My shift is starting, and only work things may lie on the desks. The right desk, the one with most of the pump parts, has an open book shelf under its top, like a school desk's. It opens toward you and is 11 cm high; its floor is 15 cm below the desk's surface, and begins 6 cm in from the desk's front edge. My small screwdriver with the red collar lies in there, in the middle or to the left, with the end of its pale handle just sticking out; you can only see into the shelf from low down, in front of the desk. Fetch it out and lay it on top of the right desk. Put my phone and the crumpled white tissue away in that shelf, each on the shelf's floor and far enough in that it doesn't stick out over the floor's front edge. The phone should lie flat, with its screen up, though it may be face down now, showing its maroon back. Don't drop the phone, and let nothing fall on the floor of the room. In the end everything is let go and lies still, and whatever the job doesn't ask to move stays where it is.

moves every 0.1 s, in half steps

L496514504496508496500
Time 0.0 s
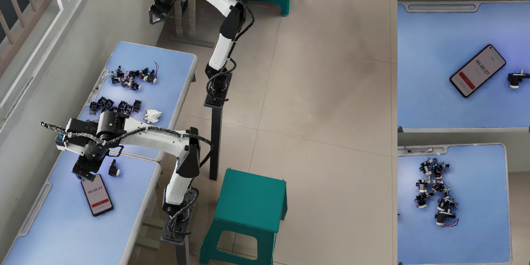C554 R456783603451587512526501596094 L413787432457589513526499597094

L492530509494516492500
L486554515488528486500
L481574521484538482500
L478580526482546481500
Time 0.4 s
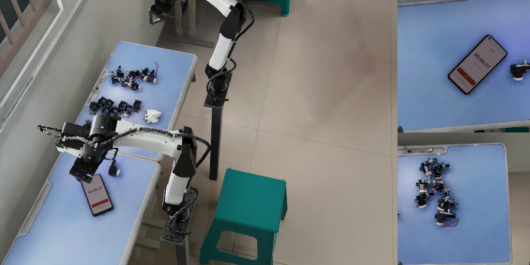C554 R456783603451587512526501596094 L412795434466593513537500593094

L478580524481548482500
L480580522480550484500
L482582522480550484500
L484582520480550484500
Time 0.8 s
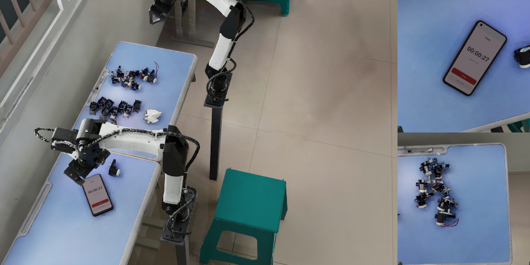C554 R456783603451587512526501596094 L410806437478597513555502584094

L485584519482550484500
L488586516482552484500
L491584516482550484500
L495560512487540488500
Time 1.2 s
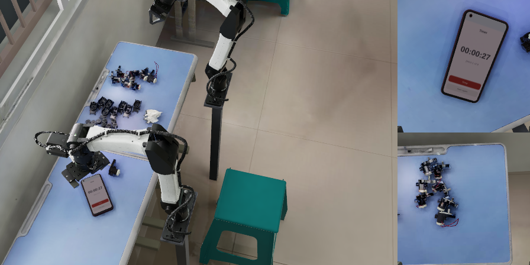C554 R456783603451587512526501596094 L407821440490599508574502567094

L498552509488534489500
L500546506490530491500
L505548507488530489500
L507548507488528486500
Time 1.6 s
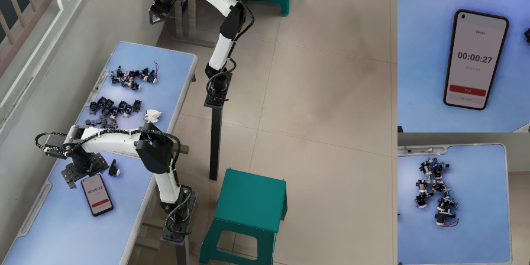C554 R456783603451587512526501596094 L406827442494600505582502557094

L507536504491522489500
L509530502493518490500
L510528501493516490500
L513530501493516490500
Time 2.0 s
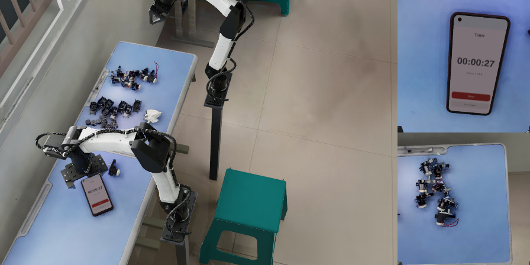C554 R456783603451587512526501596094 L404830442495600504586502551094

L513532501491516489500
L514532502492516488500
L513528501494514489500
L514522499494510489500
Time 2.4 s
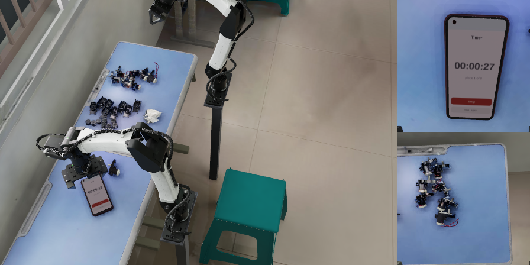C554 R456783603451587512526501596094 L404833443497600503588501547094

L515516498494508492500
L515514498494506492500
L515512498494506492500
L515512498495506490500
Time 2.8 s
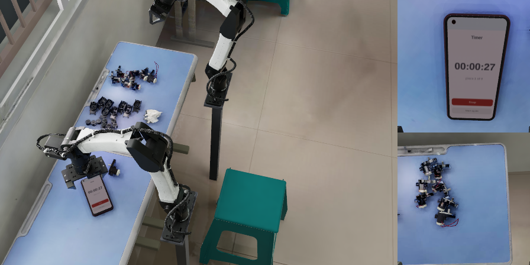C554 R456783603451587512526501596094 L404834443498600502589501545094

L515510498497506492500
L514508497497504492500
L514504497497502494500
L510500498
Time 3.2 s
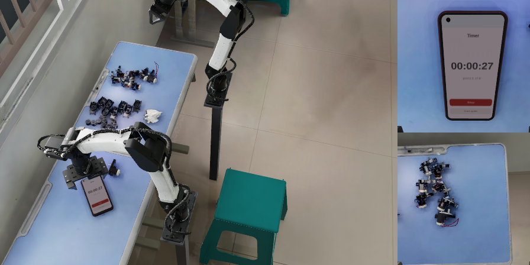C554 R456783603451587512526501596094 L405835443500600500590500543094

L510500498
L507500498
hold
hold
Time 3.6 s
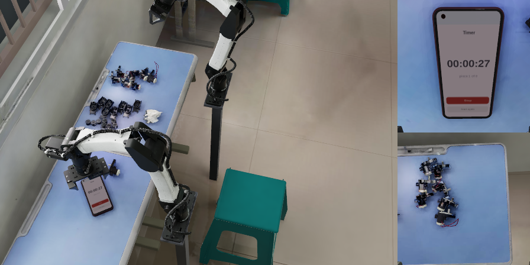C554 R456783603451587512526501596094 L406835443501600500590499543094

hold
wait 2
L500520500
L499542501
L497566503
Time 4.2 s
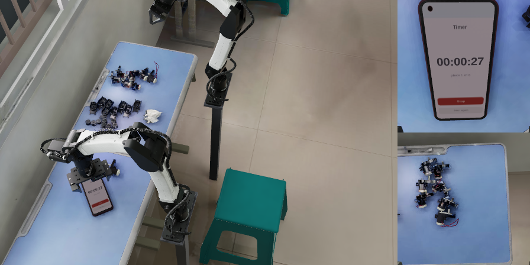C554 R456783603451587512526501596094 L409839442505600499590496543094

L485570508505500507500
L476554508505500510500
L469546510505500513500
L468540508503500514500
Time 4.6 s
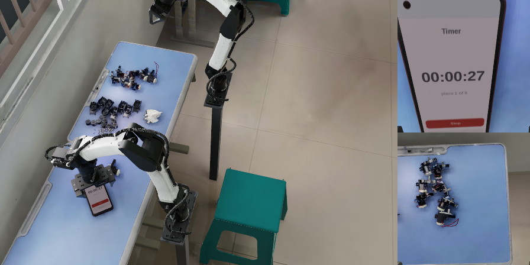C554 R456783603451587512526501596094 L410848442506600499590495543094

L472536507505500513500
L475532507505500510500
L475526507503500511500
L475524507503500508500
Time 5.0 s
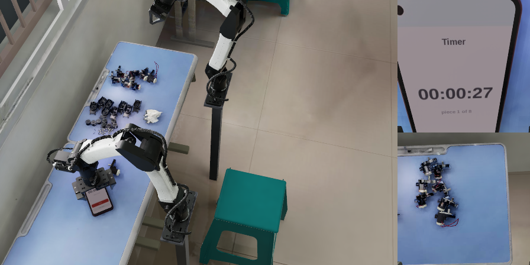C554 R456783603451587512526501596094 L410853442505600499590496543094

L479524505503500508500
L479518505503500508500
L482518505503500508500
L479518505503500508500
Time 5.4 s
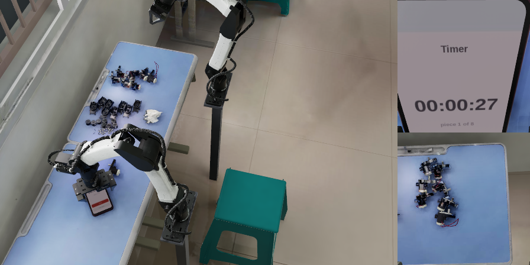C554 R456783603451587512526501596094 L409855442504600499590497543094

L482520505502500507500
L482516505503500506500
L482510505502500507500
L482506505503500508500
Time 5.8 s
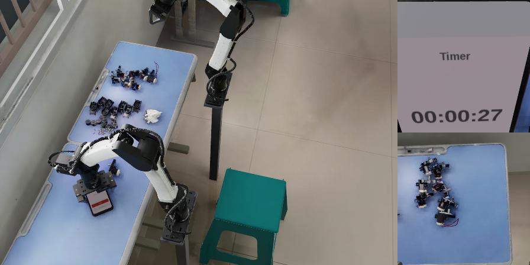C554 R456783603451587512526501596094 L409857442504600499590497543094

L482504505502500507500
L483502504503500506500
L483502504503500506500
L485502505503500506500
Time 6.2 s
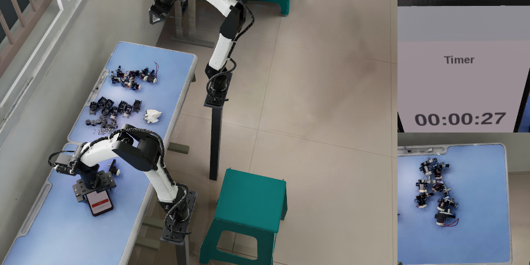C554 R456783603451587512526501596094 L408858443503600499590498543094

L487502505
L492502503
L496500502
hold
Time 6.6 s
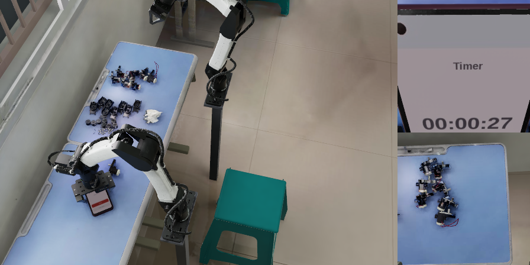C554 R456783603451587512526501596094 L407858443501600500590499543094

hold
L499500501500500500460
L499500501500500500460
L500500500501500499460
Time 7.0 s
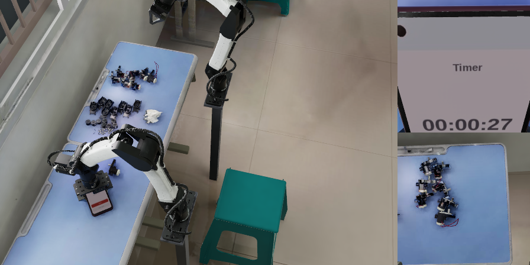C554 R456783603451587512526501596094 L407858443501600500590499543078

L501500501501500499460
L501500501501500499460
hold
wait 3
R499500483507492498460 L500482503
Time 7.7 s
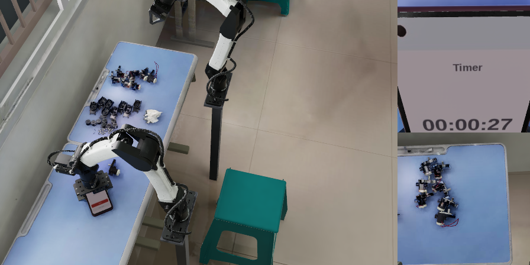C554 R456783603451587512526501596084 L407858443501600500590499543078

R497502468511486497460 L502466504501498499490
R496504445521476495471 L505440510503496497490
R500500435530470495491 L508416515503492497490
R506494432535468497500 L518404528504486496490
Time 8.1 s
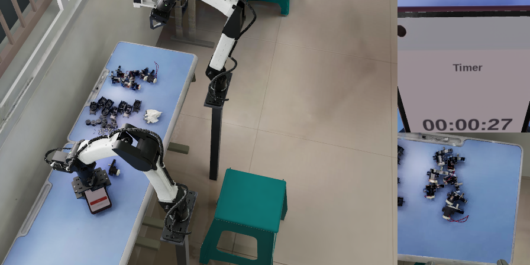C554 R454786591454588510509493599046 L406853444503600500590497543078

R506492437538470500500 L533400538505482494490
R506494443540472501500 L547406549508476491490
R506498446540472501500 L555410556509470490490
R505498450540474504500 L555420559509466490490
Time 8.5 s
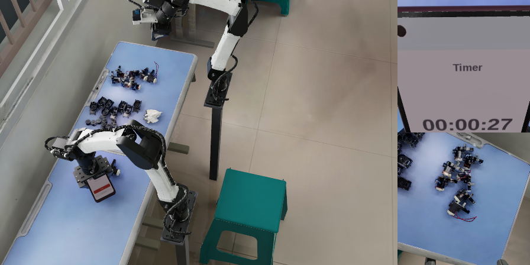C554 R455787577454588514485476596046 L410845452509600503586491549078

R505498450538474506500 L556428560509464490490
R505498450539474508500 L555434559511462488490
R504498452537474510500 L552438559511462488490
R505500453536476511500 L551440560511462488490
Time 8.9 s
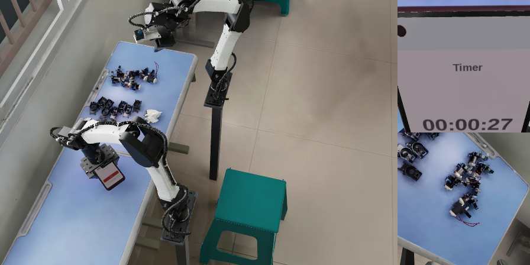C554 R456790565451585519464461585046 L417841461516598507578483560078

R504500452536476511500 L549442562511462488490
R505504450537474513500 L549446562511462488490
R504508449539474511500 L548450560511462488490
R505514447539474511500 L548452560511462485490
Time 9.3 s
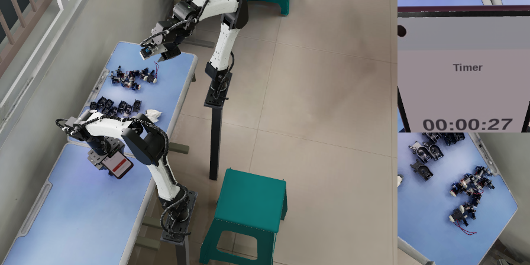C554 R459792553445581521449447568046 L423839470522597513568476570078

R503514446539474511500 L546452562511462485490
R508514444539474514500 L545452563511464483490
R508512444539474514500 L545456563511464483490
R512514443537474515500 L546458565509464481490
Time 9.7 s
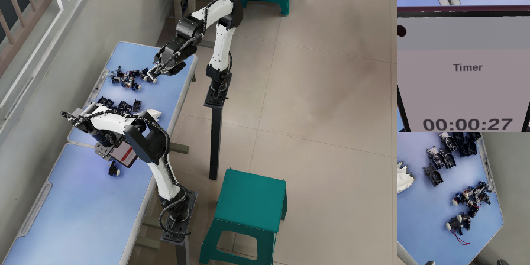C554 R462796541438575523438436546046 L429836480527594519556469577078

R513514444537472515500 L546460565509464478490
R520514445538470518500 L542460566509464478490
R520512445538470518500 L541460568509464478490
R523514442538470521500 L540462569508464477490
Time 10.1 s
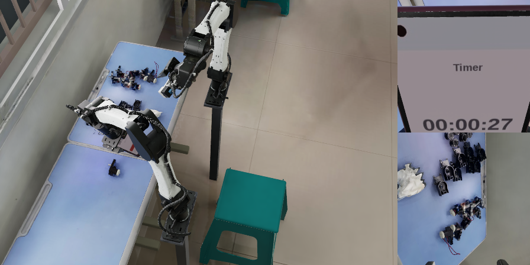C554 R467800529431569521434428521046 L435834488532591525542463583078

R522514441538470521500 L538462571508464477490
R523518442539470522500 L536462574509466478490
R522518444539470522500 L534462575510466477490
R516524447541470524500 L531464575510466477490
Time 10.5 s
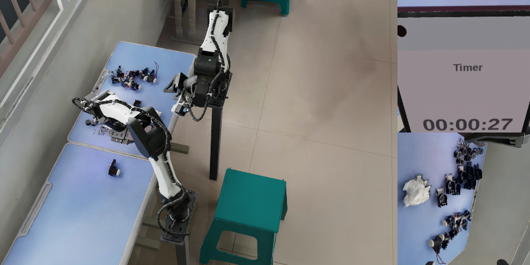C554 R473805517424562519437423497046 L440832497538588529526459588078

R512526451541472524500 L528466572510468477490
R504516469533478523500 L519468559509474484490
R496514475532482521500 L516470553509478484490
R489512479529484521500 L515470549509480487490
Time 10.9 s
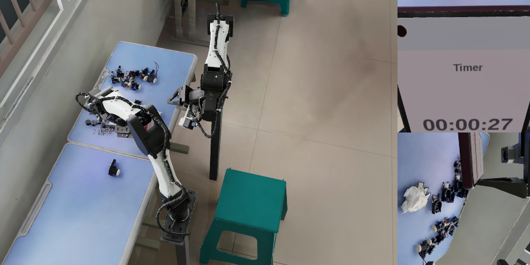C554 R475811511418555518442421480046 L444832504542584534513458590078

R488516481531486520500 L516472547509482487490
R489516482529486519500 L516472545511484488490
R492504488523490516500 L511472538511488491490
R490500493519492515500 L507472534510490493490
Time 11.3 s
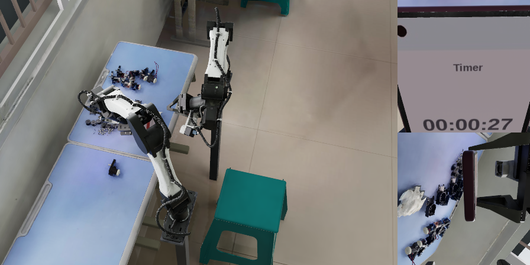C554 R474815508416550519446421470046 L445832508544582536506457590078

R490500496519494515500 L507472531508490494490
R487502496520494513500 L508472532510492495490
R486506498522494515500 L510470531511492494490
R486506498522494515500 L510472531511492494490
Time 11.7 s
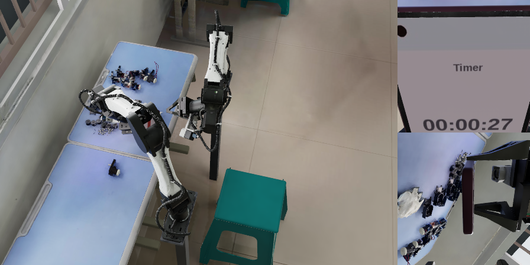C554 R473817507414547520448421466046 L446832509545581537503458591078

R486504501520494513500 L508472529511492494490
R487500502519494512500 L508472527510494495490
R490494505515494511500 L507472522510496495490
R493492505515496511500 L505472521510496498490
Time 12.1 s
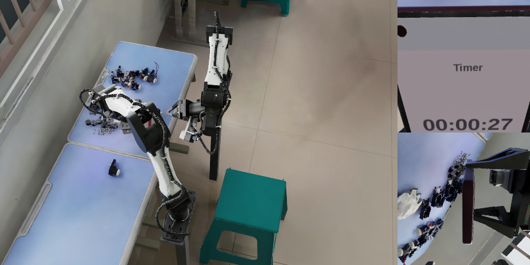C554 R473818506413546520450422463046 L447832510546581537500458591078

R493492505513496509500 L504470520510496498490
R492490506513498509500 L504470520510496498490
R492490506513498509500 L504472517511498500490
R495492506512498508500 L503478511508500500490
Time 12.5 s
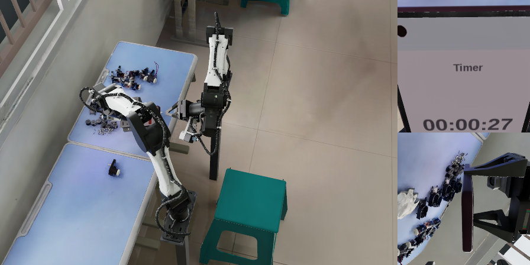C554 R472818506412544520452421461046 L447831512547579540499456590078

R496492507510498507500 L503482506
R499492507507498504500 L501484501
R499496507 L500488500
R500500506 L500490497
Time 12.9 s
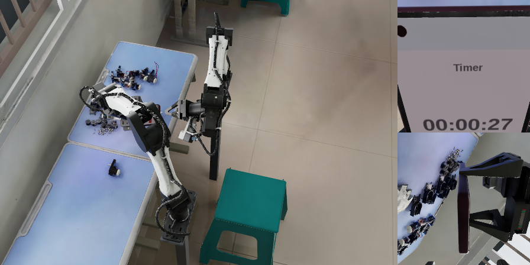C554 R472817506411541521454421458046 L447830513547578541498455589078

R502500504 L500492497
L500492497
L500494497
L500496497
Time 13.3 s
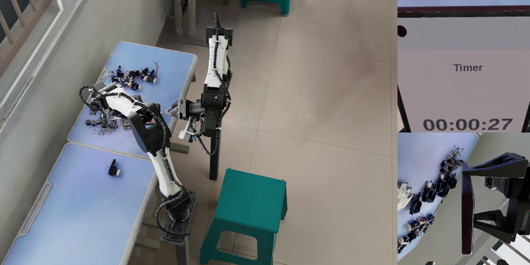C554 R472817507411540521454422457046 L447829513546578542499454589078

hold
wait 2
R489504503
R478508507500502497500
R463512507
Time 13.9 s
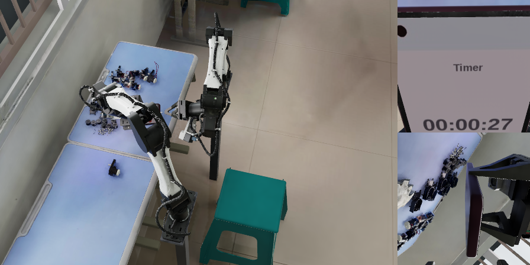C554 R471819508411540523454425453046 L447829513546578542499454589078

R452510505491502498500
R460504499487500499500
R467498491483498501500
R470494486482498502500
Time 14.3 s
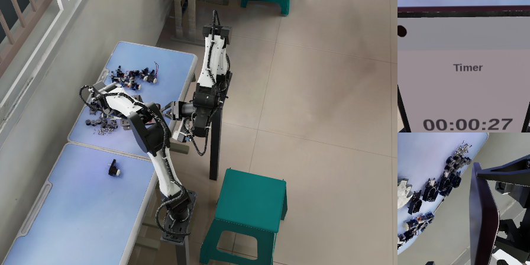C554 R465822511412541524452427452046 L447829513547578541499454589078

R470496488483500504500
R471494490483500504500
R477492490483500504500
R478490491483500504500
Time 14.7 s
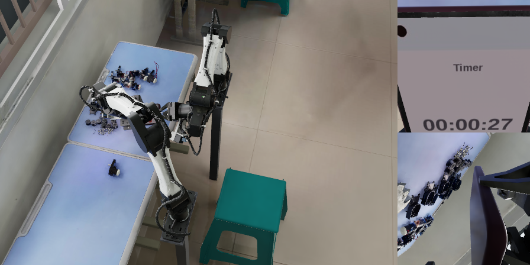C554 R462824511412542524452427451046 L447829513547578541499454589078

R477488490483500504500
R476490491483500504500
R477488492483500504500
R483486489482502505500
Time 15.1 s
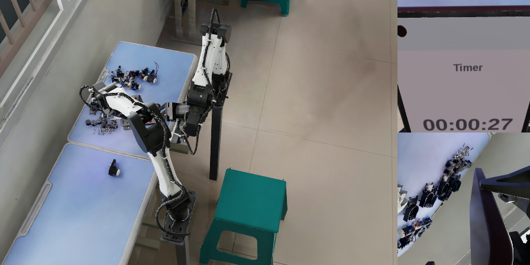C554 R460825512412542524452428451046 L447829513547578541499454589078

R487484488482502505500
R490482488482502505500
R491484489482502505500
R491484489483502504500
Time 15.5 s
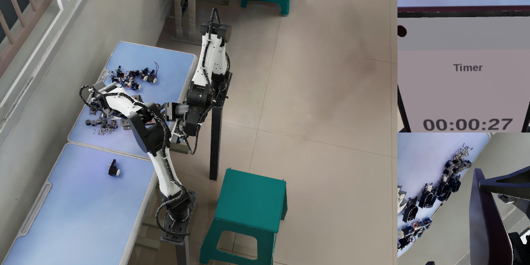C554 R460825511412542524452427451046 L447829513547578541499454589078

R491484489483502504500
R493484490485502502500
R495486493487500502500
R497492494492500500500
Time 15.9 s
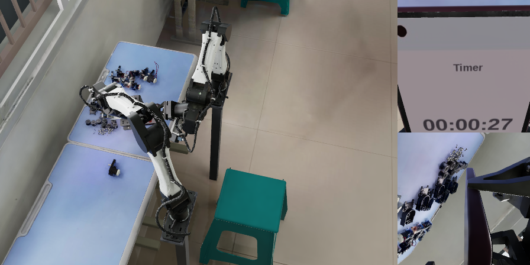C554 R459822511412541522453423456046 L447829513547578541499454589078

R500498494
hold
R501504499
R501504499
R501504499
R501504499
R501504499
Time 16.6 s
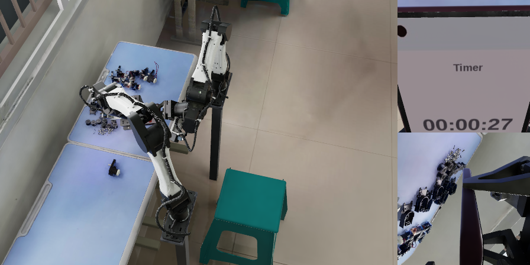C554 R459822510412542521453423457046 L447829513547578541499454589078

hold
hold
hold
hold
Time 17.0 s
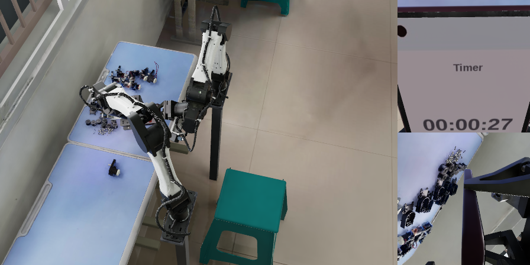C554 R459822510412542521453423457046 L447829513547578541499454589078

R499500499500500500460
R499500499500500500460
R499500499500500500475
R501504501504498498489
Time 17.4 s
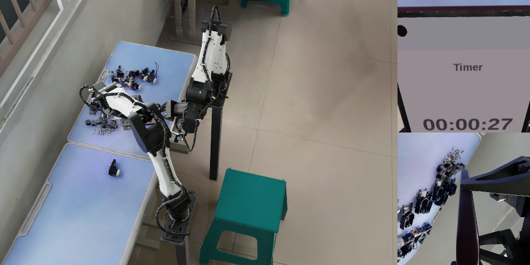C554 R458822510412542521453422459011 L447829513547578541499454589079

R501504501504498498489
R501504501504500498489
R501504501
hold
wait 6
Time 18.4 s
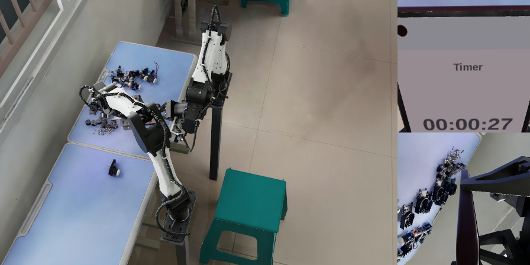C554 R458822510412542521453422459011 L447829513547578541499454589079

hold
hold
L500502500500498500516
L500500500500498500516
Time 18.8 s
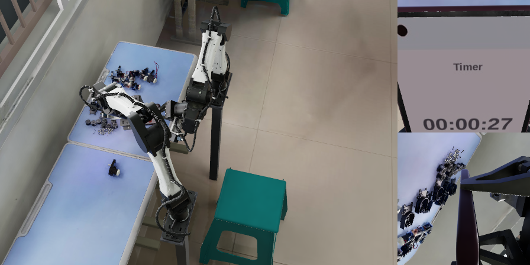C554 R459823510412543521452423457011 L447829513547578541499454589086

L488482492500498500515
R496488499496500507490 L477462481
R504474493489498512490 L468442470500506503500
R514472488488496513490 L463436455499512504500
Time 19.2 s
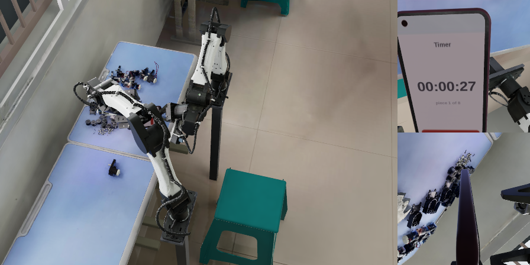C554 R460825510414546522449427454011 L442821512543578545500450587093

R514472488488496513490 L478454456494516503500
R529468483482494513490 L497492465492528506500
R542464481479492514490 L510524477489538509500
R553462478476490514490 L511546488489546515500
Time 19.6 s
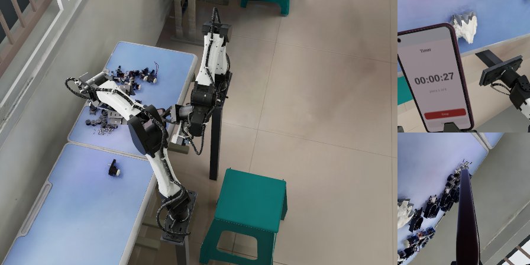C554 R465825506413546516452426453011 L439813509542579543512447584093

R557462479474490514490 L513556498489552520500
R556464484474492514490 L516556504492556523500
R555468485475494512490 L514554505494556524500
R553472487475494512490 L510552504494554524500
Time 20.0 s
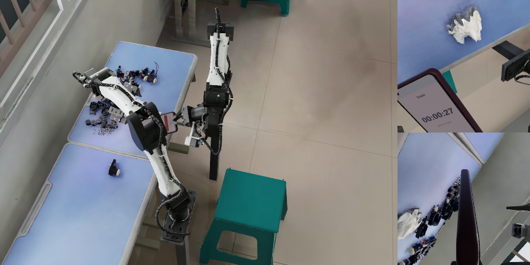C554 R475825502411546506456422455011 L442816512542584534538449577093

R553474487474494511490 L507554504494554524500
R553480484475494510490 L507554504494556524500
R553484484475494510490 L507556504494556524500
R553492484478494509490 L507554507494556524500
